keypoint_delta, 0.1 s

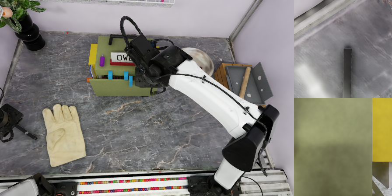R 57 546 350, -1 89 45, 100 -1 3, 24. L -440 658 201, -35 92 18, 50 2 86, 33. Camera 734, 8 89 45, 100 -9 0

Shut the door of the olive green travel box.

R499495470503491516494492515 L500500500498500496502500504
